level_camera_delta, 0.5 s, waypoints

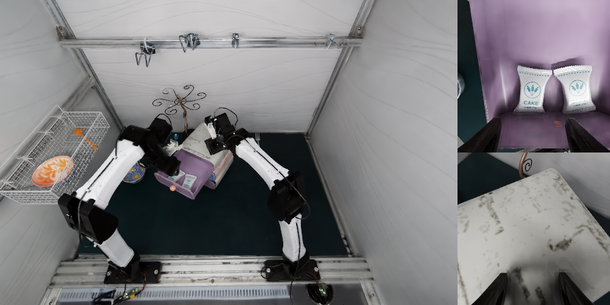R -66 652 584, -39 73 57, 82 0 57, 57. L -235 651 445, 11 98 18, 88 -1 -48, 65. Camera 892, 0 77 63, 100 0 0

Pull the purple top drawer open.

R502509497497500498499 L504543517501501500501
